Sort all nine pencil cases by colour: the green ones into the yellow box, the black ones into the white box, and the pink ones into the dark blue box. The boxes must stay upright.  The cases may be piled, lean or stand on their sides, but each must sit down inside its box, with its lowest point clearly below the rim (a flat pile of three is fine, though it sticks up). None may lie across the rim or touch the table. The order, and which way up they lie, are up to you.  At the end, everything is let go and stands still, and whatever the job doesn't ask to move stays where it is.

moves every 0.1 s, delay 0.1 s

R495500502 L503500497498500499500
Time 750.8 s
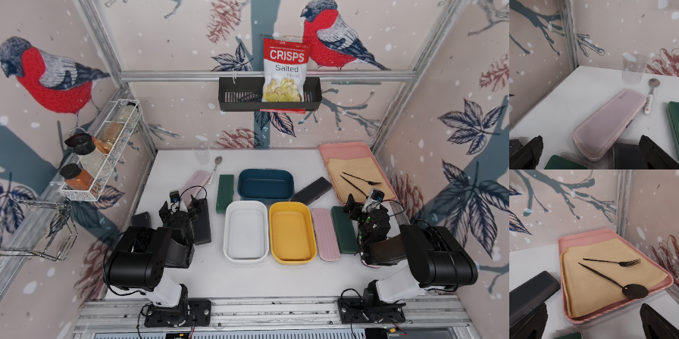C550 R606690377523520595597508475092 L428688374465516592594506535091

R491500505499501500500 L507501495496500498500
R486500508496504501500 L509500493493501497500
R483500511493506502500 L509502492490501496500
R485497512491509503500 L507506492487500495500
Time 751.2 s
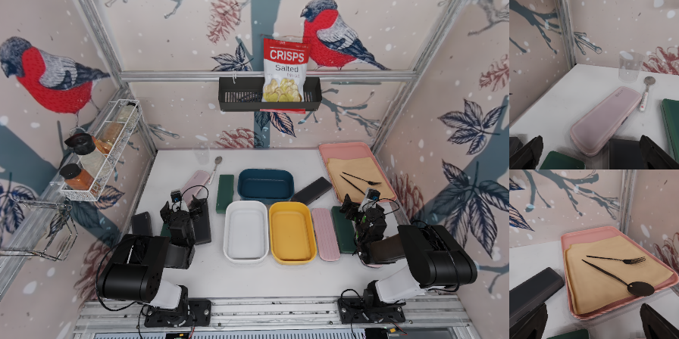C550 R601691378522524595597507476092 L430687372467520592594506533091

R490497509490512504500 L507509493484500494500
R493501506488513504500 L507513492482500494500
R494505504486514504500 L507514491480500494500
R494506503485514504500 L509515490479501494500
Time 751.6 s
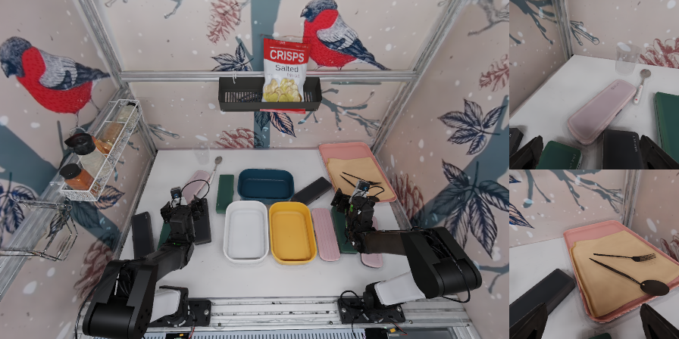C550 R595690383527534590595507469092 L432686371469532589595504532091

R493504503485514504500 L511515489479502494500
R493504503485514505500 L512514488478503493500
R492506502485514505500 L513514487477503492500
R492510501484514505500 L515512486475503492500
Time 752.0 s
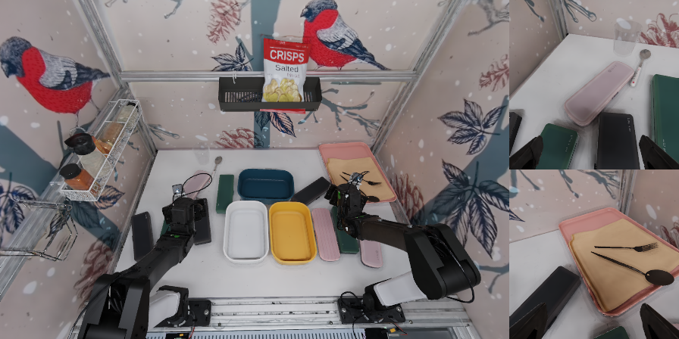C550 R590688386533546583591508459092 L435688369473550582596504529091

R491511500483514504500 L517512484474503491500
R491509500483514505500 L518514483472503491500
R490507500484514505500 L517518481470503491500
R490507499484515506500 L517521480468504491500
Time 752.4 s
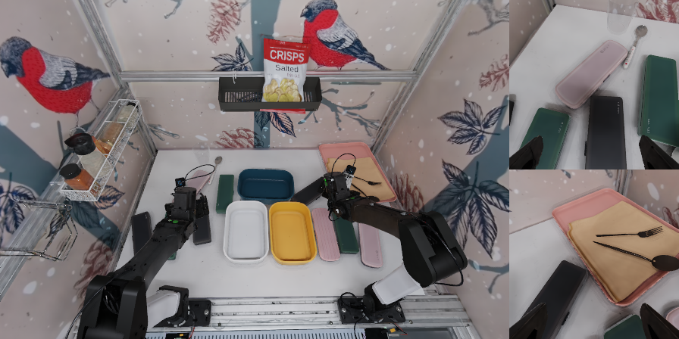C550 R584690390537559571586508449092 L440688368480569570597502526091

R489508498483515506500 L517521479469504491500
R488508498482515506500 L516521481470504492500
R487508498482515507500 L513523482471504492500
R484508498482515509500 L509522485478503494500
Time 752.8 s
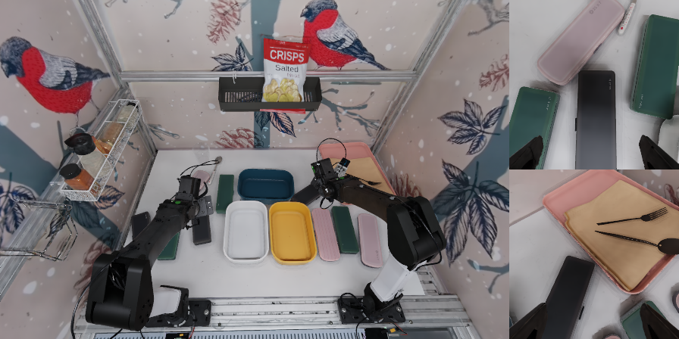C550 R579690394540571558578507438092 L445693366489587549598501520091

R483509497481515510500 L506520487485502496500
R482510496481514510500 L503514490491501498500
R482511494480514511500 L501510495495500499500
R482512493481514511500 L500507496497500499500
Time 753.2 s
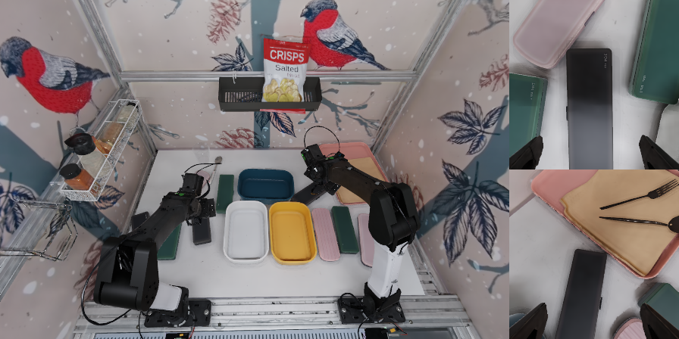C550 R572691399537583542569507428092 L446698364492592539598500518091

R483512493482513510500 L499505497
R490511489485510507500 L499504497
R493512488487507504500 L499504497
R496512489490506502500 L499504497
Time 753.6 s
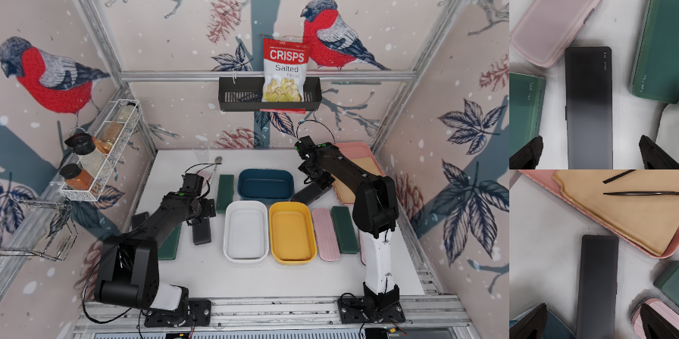C550 R567694401531590530561505421092 L446698364493592539598500518091

R495510494492505502500 L499504497
R497508495494504501500 L499504497
R499508495495502500500 L499504497
R501508495496502499500 L500504497
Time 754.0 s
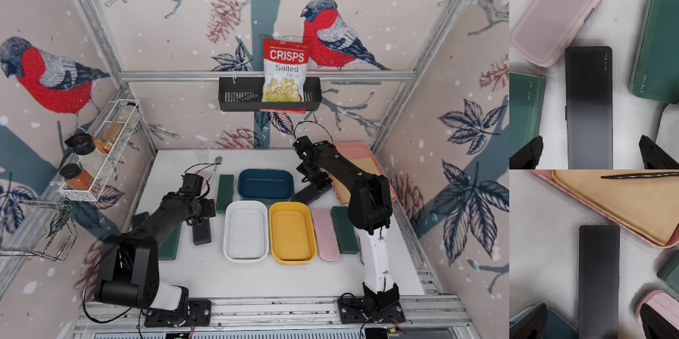C550 R565696401529592525558504419092 L446699364493592539598500519091

R502510497496502498500 L500503497
R502512497496501498500 L500501498
R503512497497501498500
R503507497
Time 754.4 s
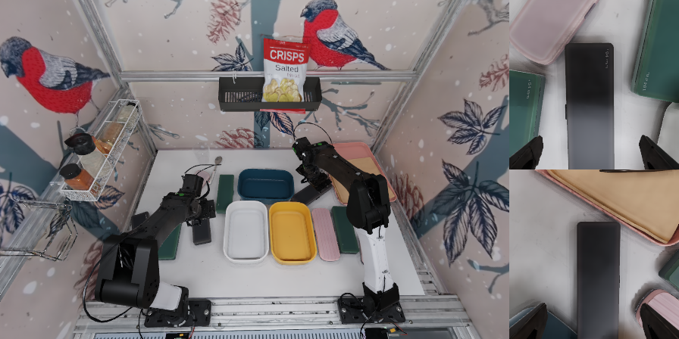C550 R565698401529593523558503418092 L446699363493592538598500519091

R504506496497501498500
R504505496497501498500
R504505495497501498500
R503505495497501498500
R503505495497501498500
R503505495497501498500
R503504497
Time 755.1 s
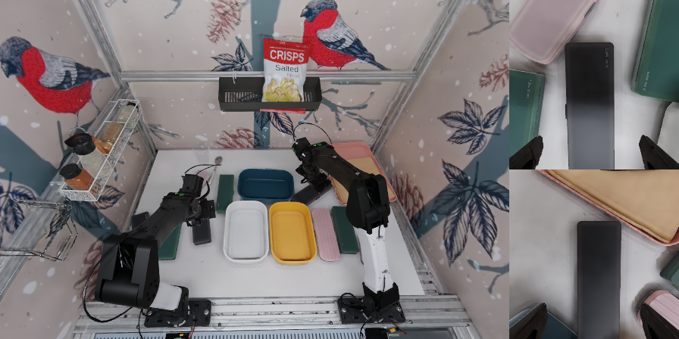C550 R565699401529593523558502418092 L446699363493592538598500519091

R503502497
R502500499
R501498500
R501498501
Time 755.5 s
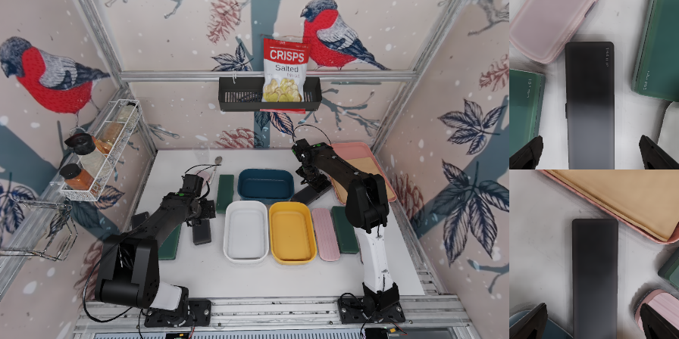C550 R565700400530593521557500418092 L446699363493592537598500519091

R501498501
R501498502
R500498502
R500498502
R500498502
hold
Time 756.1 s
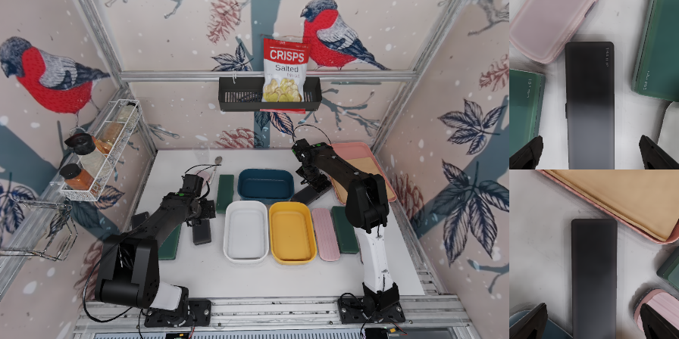C550 R565700400530593521557500418092 L446699363493592537598500519091

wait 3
L500506501
L500512502500499500500
L499523504500498501500
L499531507500497501500
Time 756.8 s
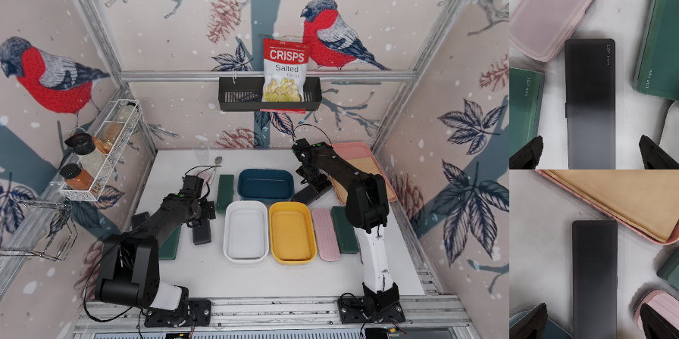C550 R565699400530593522557500418092 L446702362493593536598500519091

L498533510501496501500
L497530512502497500500
L497522515504497500500
L497518515505498500500
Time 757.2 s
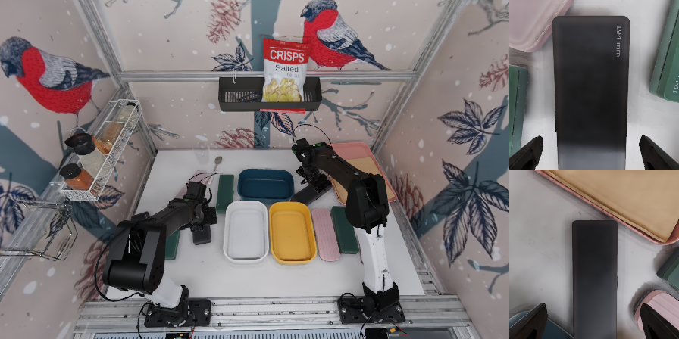C550 R565699400530593521557500418092 L446713362492594533598501520091

L497514513504498500500
L497511510503498500500
L498507508503499501500
L498504506
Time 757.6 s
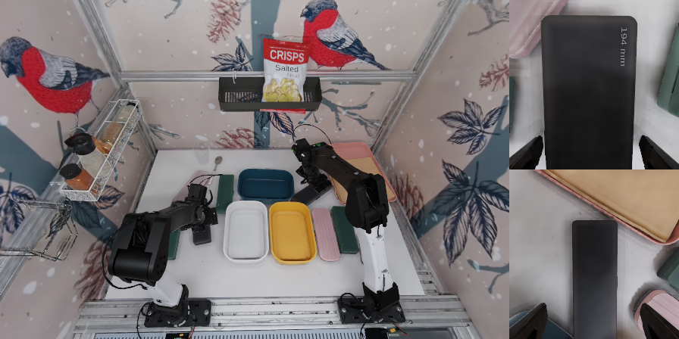C550 R565699400530593521557500418092 L446716365492593535598501521091

L498503504
L498503504
L497503503
L497503502
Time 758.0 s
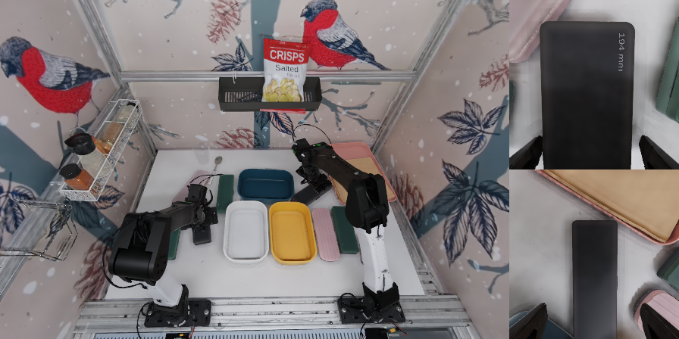C550 R565699400530593521557500418092 L446716366492593537598500521091

L497503501500499501460
L498502501500499500460
L498501501500499500460
L499501500500499500460
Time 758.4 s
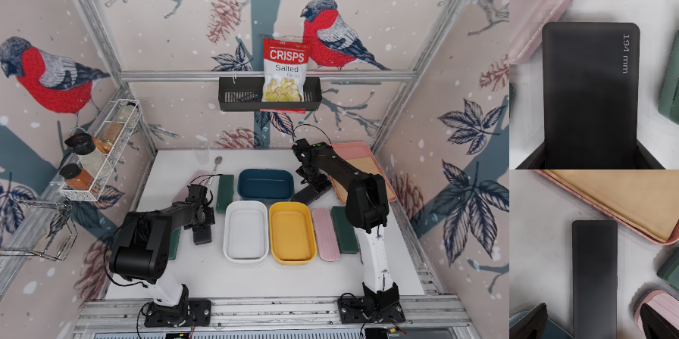C550 R565699400530593521557500418092 L446717366491593537598501521069

L499501500500499500460
L499501500500499500460
L499496500
L499491500
L501480500
L502469499
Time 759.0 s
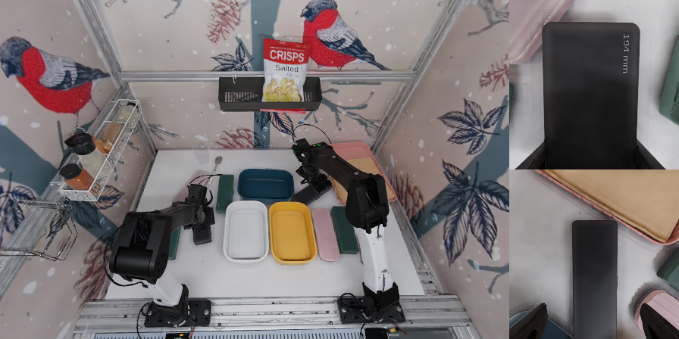C550 R565699400530593521557500418092 L445717366491593536598501522069

L509459497
L517452497502501500490
L524452494502503500490
L530456490501504499490
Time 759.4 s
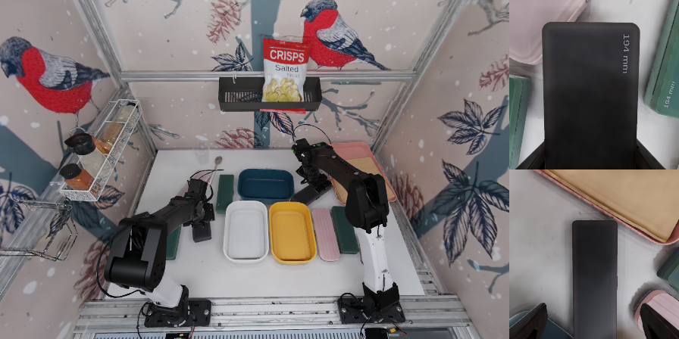C550 R565699400530593521557500418092 L448707365491593537598501521069

L530460487500504499490
L530461486500504500490
L530461486500504500490
L531461486500504500490
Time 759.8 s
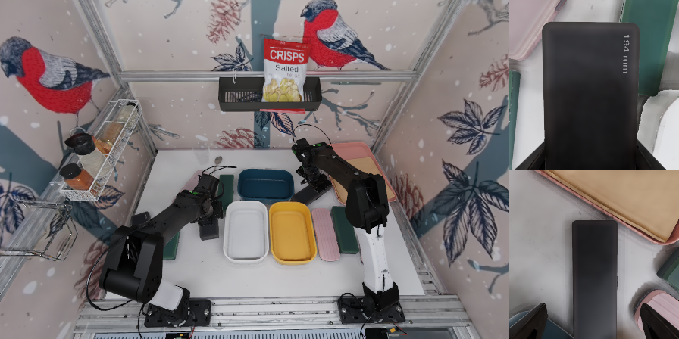C550 R565699400530593521557500418092 L459698362493593536599501515069

L532464485501504499490
L533467484501504499490
L534473483501504499490
L536477484501503499490
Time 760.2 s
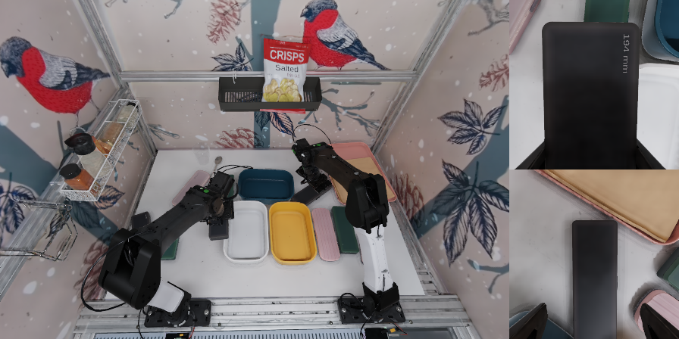C550 R565699400530593521557500418092 L470691359496593536600501508069

L536483484502503500490
L536489485501503500490
L532495487501502500490
L530497489501502500490
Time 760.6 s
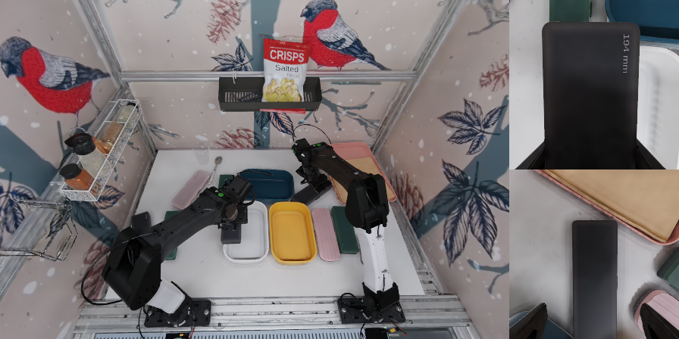C550 R565699400530593521557500418092 L482690354498593536600501502069

L519494494
L518495496
L517496498502500499490
L516496498
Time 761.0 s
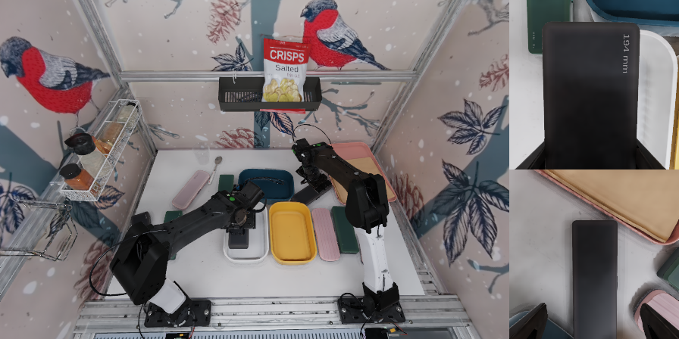C550 R565699400530593521557500418092 L487693351497593535600502502069

L515497499503501498490
L512497501503500498490
L511499501503500498490
L508499499
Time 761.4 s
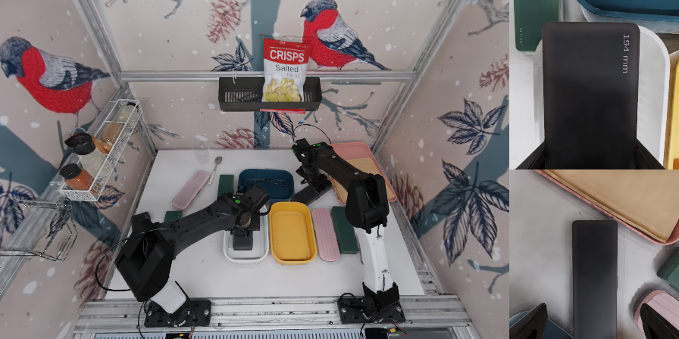C550 R565699400530593521557500418092 L491694351498593536600501501069

L505500498
L503502498
L502504497
L502504497
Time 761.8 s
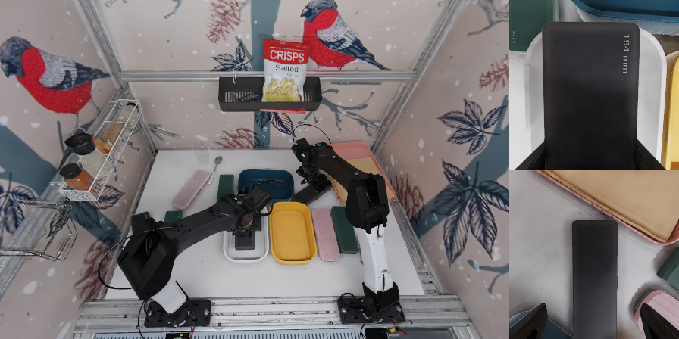C550 R565699400530593521557500418092 L492696351499593537600500502069

L502503498
L503501498
L503499498
L502497497
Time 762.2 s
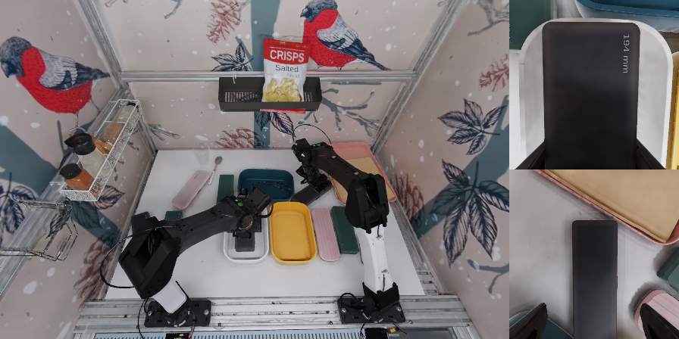C550 R565699400530593521557500418092 L492698351499593537600500502069

L501496497
L501497497
L501497497
L500497498
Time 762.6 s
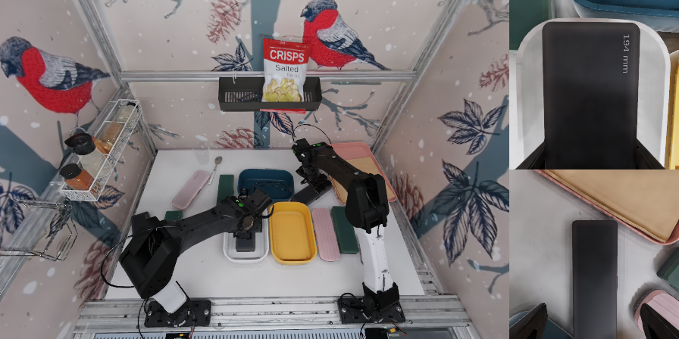C550 R565699400530593521557500418092 L493697351499593537600500501069

L499497498
L498497499
L499497499
L499497499
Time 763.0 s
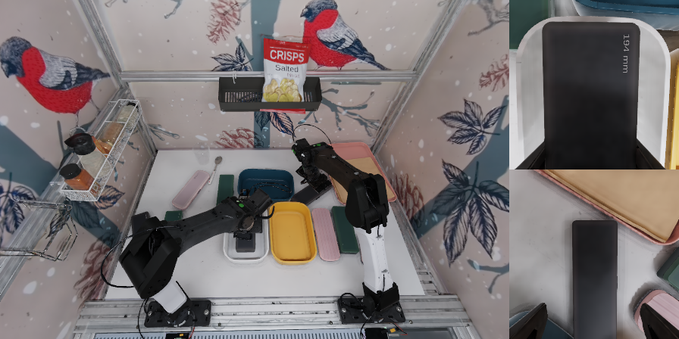C550 R565699400530593521557500418092 L492698351499593537600501501069

L500497500
L500497500
L501498500
hold
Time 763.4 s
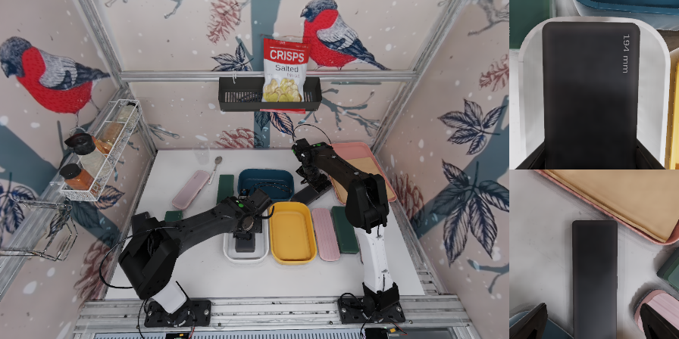C550 R565699400530593521557500418092 L492697350499593537600501501069

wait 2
R501506501 L501506501
R501512502 L501512500
R503522502 L502524500500501500490
R504532501499499500500 L503533501
R505536500 L505537503
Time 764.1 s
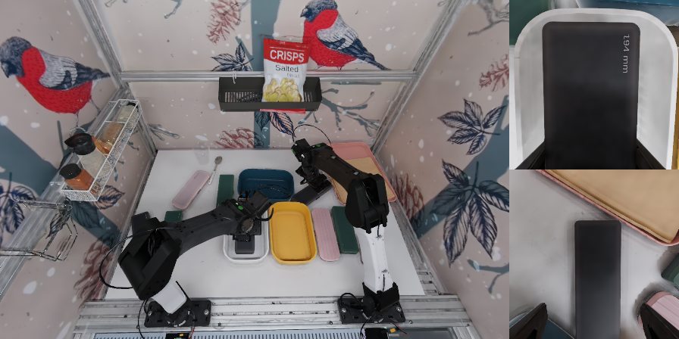C550 R565703401530593522557501418092 L492701349499593537600501501069

R506535503 L506537505
R506529505 L507531505
R506525504 L507526506
R505522502 L506521505
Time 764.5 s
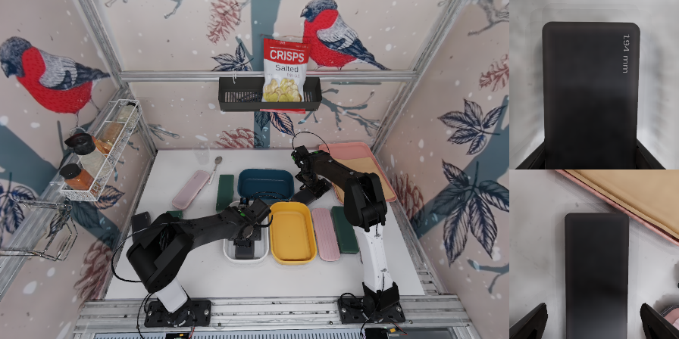C550 R566711402530593522557501418092 L492710349498593537600502500069

R505520500 L505518504
R505518499 L503513503501501499516
R505516498 L503510502501501500516
R504513497 L502507502500501500515
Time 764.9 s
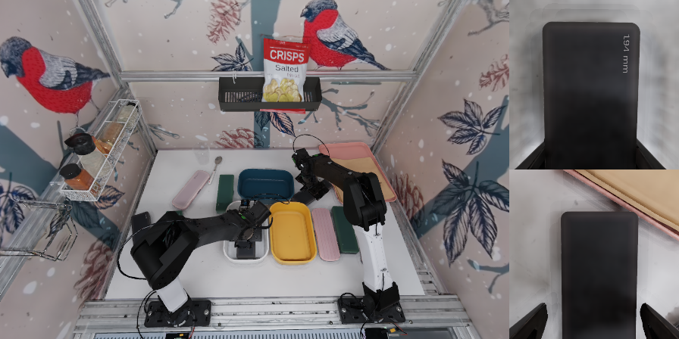C550 R567714403530593523558502418092 L493713350500592538600500500083

R503511497 L501507501
R503509496 L500502500
R503509495 L500497500
R503509495 L500486500
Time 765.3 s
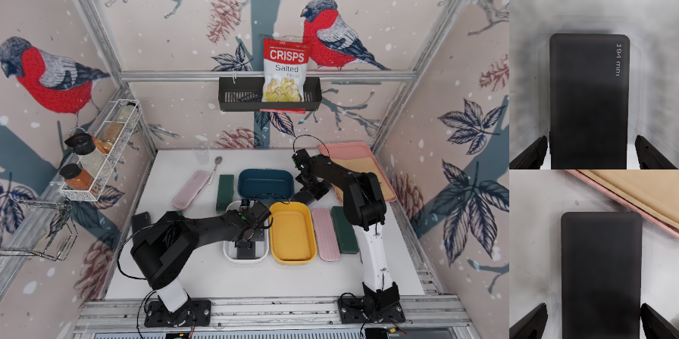C550 R567715403530592524558502418092 L493713350500592538600500500083

R504509495 L500474500
R503507496498499500460 L498463502500501500508
R502505497498499500460 L493458501500501500508
R500502499499499501460 L481465499498501501505
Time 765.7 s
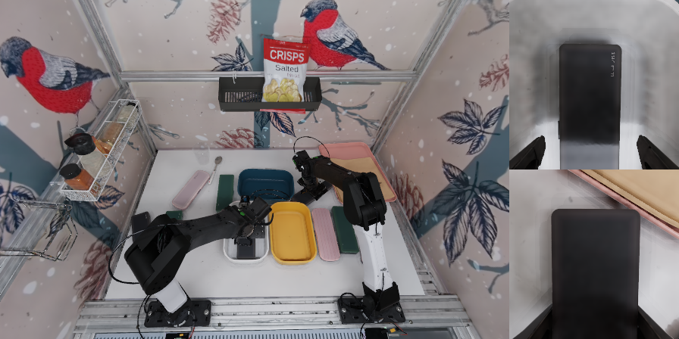C550 R568717402530593522558501419068 L493703351501592540600498500091

R500502499499500501460 L471472496497501503500
R501497499499499501460 L461482496495501503500
R503491499499499501460 L460488495494502502500
R506478498 L458495494493503501500
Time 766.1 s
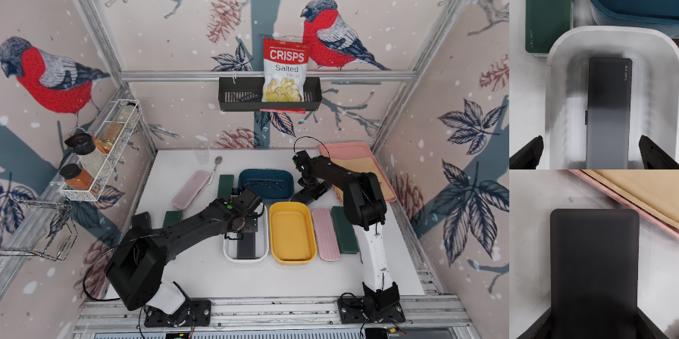C550 R568717402530593522559500419068 L482693352499591541600499504091

R508465498 L457502491492504501500
R509456498 L461505490492504501500
R504442498502497502490 L462505491492505501500
R500430499504495502490 L463505492493506500500
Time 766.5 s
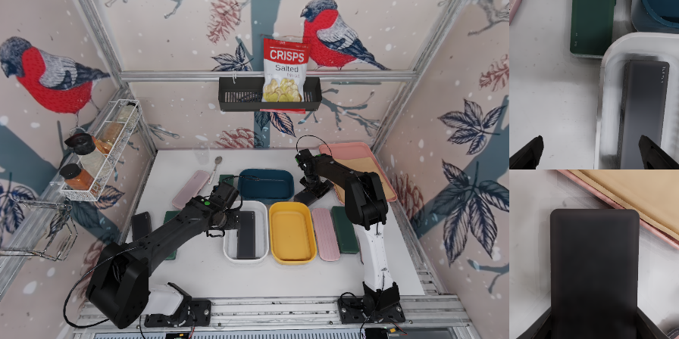C550 R570714401529594518559497420068 L467692351497593537600501506091

R498426500505494501490 L464505492493506499500
R487432495505492501490 L465506492493506499500
R478445486504489501490 L467505493494506499500
R469458477503487500490 L466506493494506498500
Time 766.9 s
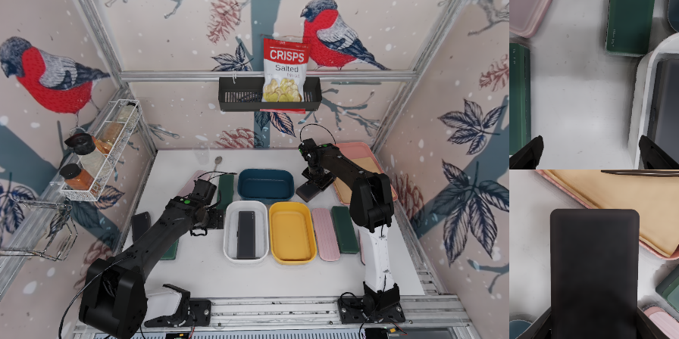C550 R569699401528594522564499423068 L453692350495594533600502508091

R460465474503485501490 L466506493494507498500
R457471472503485501490 L466505494494507498500
R460475474503486501490 L467505495494507497500
R462477475504486501490 L468504496495507497500
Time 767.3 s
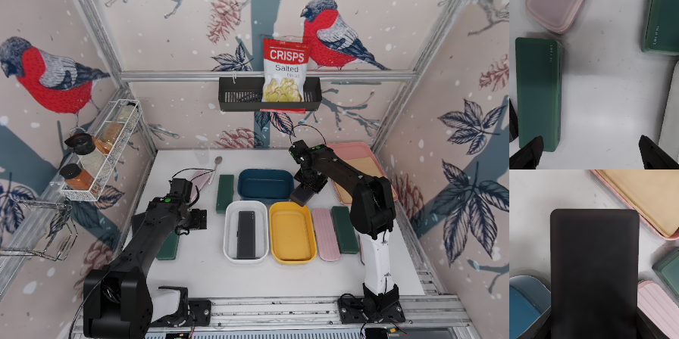C550 R557696393524594525576498435068 L438692348494596529599504510091

R462478476504487502490 L469504498495507497500
R461478477505486502490 L472504501496508497500
R459477479506486503490 L474503503497508496500
R459477479506486503490 L477504504498507496500
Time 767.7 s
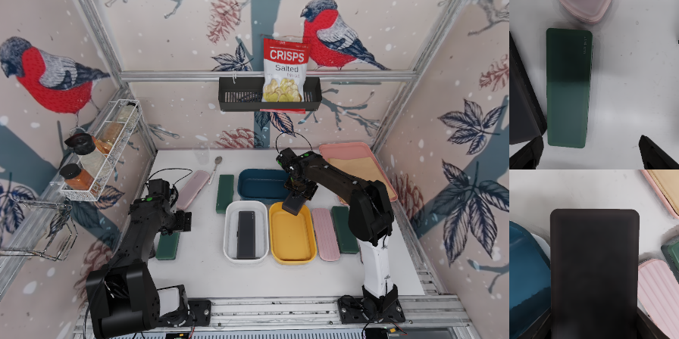C550 R546696384521594526584496447068 L426694346493597524599504509091

R458477479506487504490 L479505505499507496500
R459477479506487504490 L484507506500507496500
R459478478505487504490 L487509508501506496500
R459478478505487504490 L492510510502505497500
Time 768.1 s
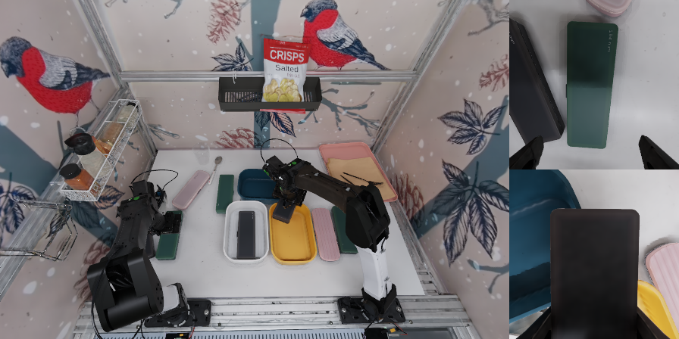C550 R533696377517594530591496460068 L419696345494598521600504508091

R459478478505486504490 L496511512502505497500
R458478478505486504490 L500511511502504497500
R457478479505486504490 L501512508502503496500
R456478479505487505490 L502510506502502496500
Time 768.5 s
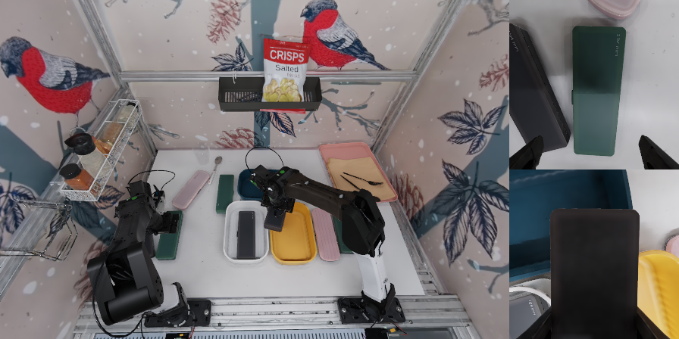C550 R522695369513594532596496474068 L417698347494597522600505506091

R456479480504487505490 L503509504501502496500
R457482480504487504490 L504507504501502496500
R458487479503487503490 L504507504500502495500
R460491479502488502490 L504507503500502495500
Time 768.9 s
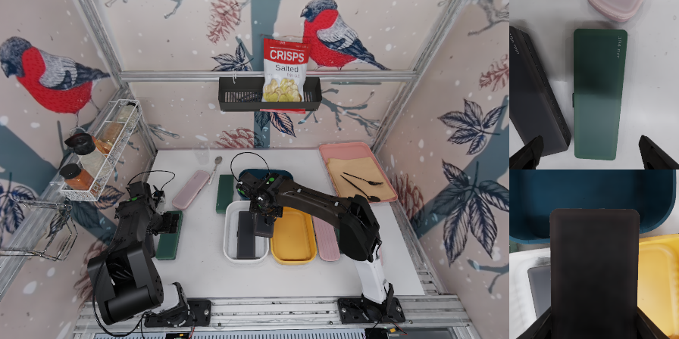C550 R509692362505593535599499487068 L417698347494597523600505506091

R463492480501489501490 L504507503500502495500
R474491487501493501490 L503505503500502496500
R478491488502495502490 L503503502
R481492488502497502490 L502502501
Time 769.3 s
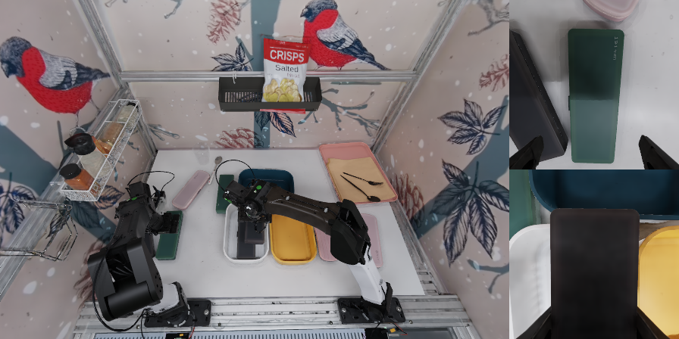C550 R501694358502594535600499496068 L418700347498597522600501504091

R481491489502497502490
R481493490502498502490
R483494491
R486495493
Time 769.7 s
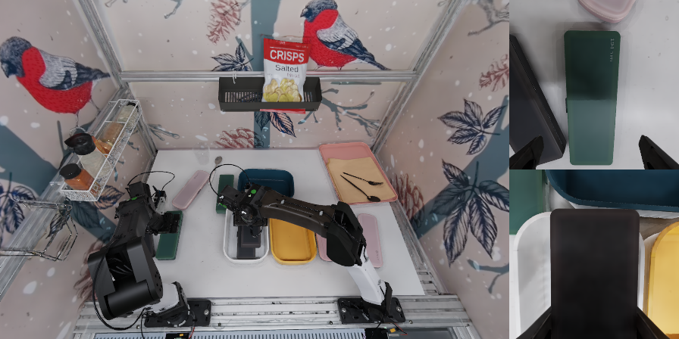C550 R497695355502594535600498500068 L418700348499597523600500503091

R488493494502501502490
R490493496502501503490
R490494497503501503490
R490495497503501503490
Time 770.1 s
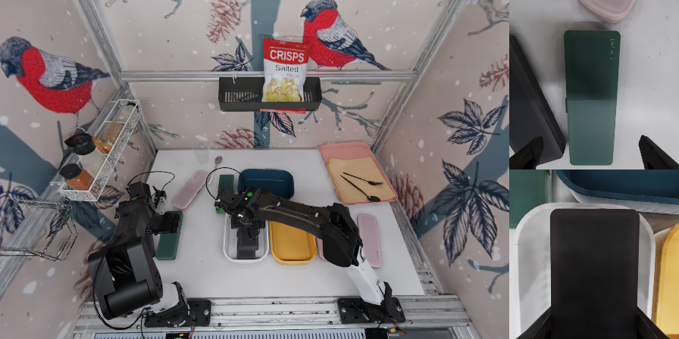C550 R495697354502594535600498501068 L418700348499597523600500503091

R491497497503501503490
R492499497503501503490
R493499498502502503490
R494497498502502502490
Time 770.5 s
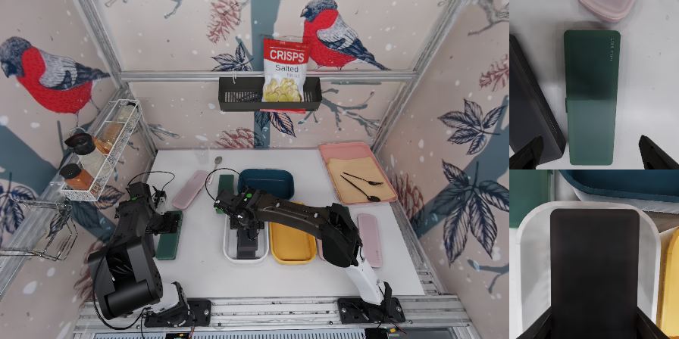C550 R495698353501594535600498501068 L418700348499597523600500503091

R493494498502502503490
R494494498502501503490
R494493498503501503490
R494493498503501503490
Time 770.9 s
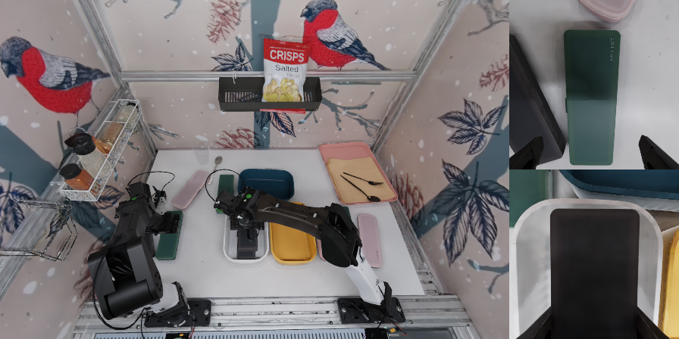C550 R494698354501594535600499501068 L418700348499597523600500503091

R495493498502501502490
R497493499
R499493501
R500493502
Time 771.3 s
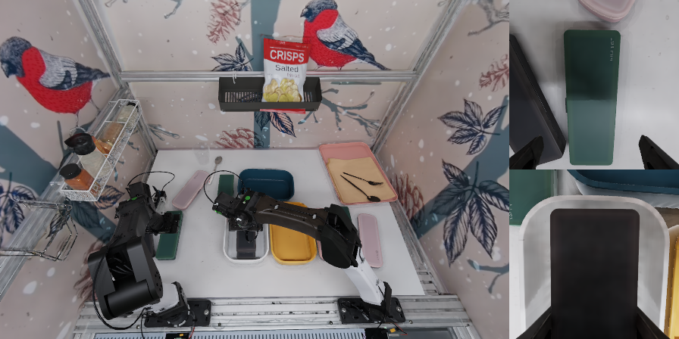C550 R493698352500594535600500500068 L418700348499597523600500503091

R500493502
R500493502
R500494501
R500494501
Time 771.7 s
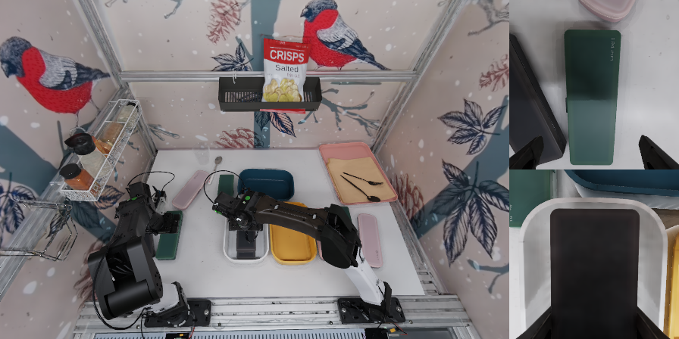C550 R493698353500593536600500500068 L418700348499597523600501503091

R500495500
R500496500
R500496500
R500497500
